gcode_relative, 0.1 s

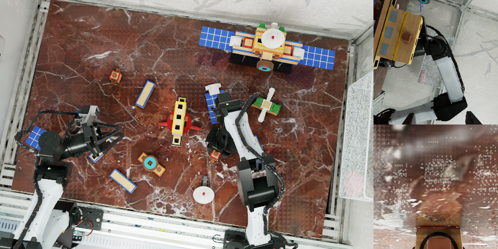R 273 -137 24, -47 16 -87, -31 -95 0, 31. L 270 159 238, 44 -90 -5, 30 10 95, 39. Camera 126 -62 1361, 17 3 -98, 15 -99 0

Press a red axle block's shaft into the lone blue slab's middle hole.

T1 G91 G1 X1.2 Y-1.8 Z8.7 A0.4 B-0.4 C0.0 S0.0
T2 G91 G1 X0.0 Y0.0 Z0.0 A0.0 B0.0 C0.0 S38.6
